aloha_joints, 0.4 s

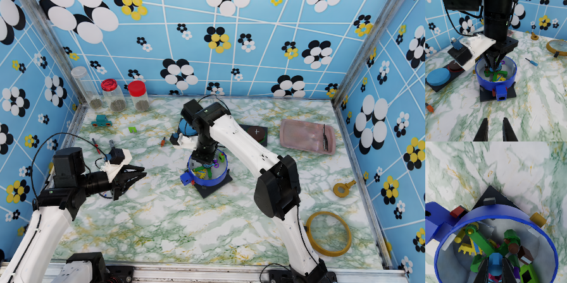R joints 40 131 128 -81 -3 -34, 353 4 120, 4 11 -99, 96 -27 1, 13. L joints 4 54 38 -23 60 36, 250 177 215, 44 -83 -34, -88 -47 1, 15. Camera -93 -31 884, 56 1 -83, 2 -100 1
[0.073, 0.946, 0.663, -0.408, 1.041, 0.621, 0.16, 0.705, 2.288, 2.241, -1.415, -0.055, -0.598, 0.14]

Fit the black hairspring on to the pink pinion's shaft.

[0.073, 0.946, 0.663, -0.408, 1.041, 0.621, 0.15, 0.691, 2.288, 2.247, -1.436, -0.116, -0.968, 0.00]
